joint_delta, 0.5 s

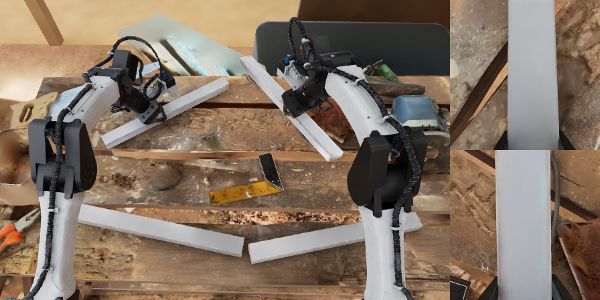R joints 11 138 131 -61 -7 -18, 541 -184 104, 33 19 -93, 51 -86 1, 40. L joints -5 148 129 -51 21 44, 570 200 32, 30 -39 -87, -80 -61 0, 36. Camera -35 -11 784, 54 1 -84, 2 -100 0

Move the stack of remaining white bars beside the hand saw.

R498525379679466469460 L500509497525533515464
